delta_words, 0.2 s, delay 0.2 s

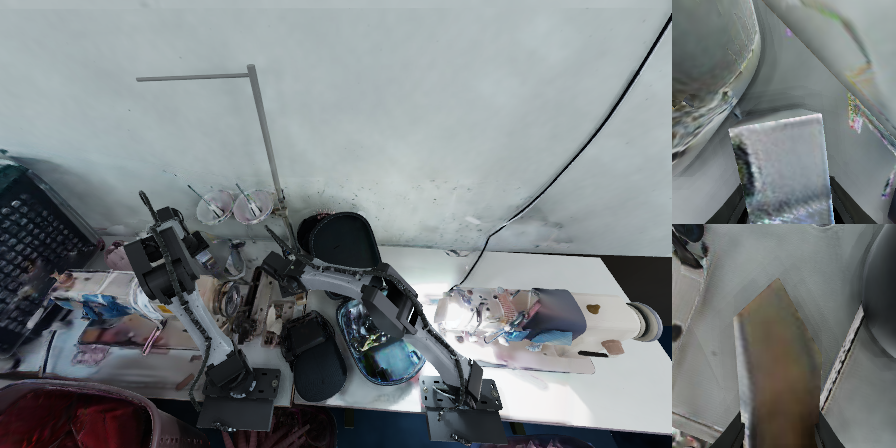R -140 801 421, -14 91 40, 94 -1 33, 36. L -512 795 554, -13 93 35, 74 -14 65, 51. Camera 830, -1 76 65, 100 1 0

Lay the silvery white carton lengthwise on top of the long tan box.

R left 1 down 5 near 3 tipnear 1 ccw 1 close 10 L right 1 down 6 near 2 tipnear 1 close 15
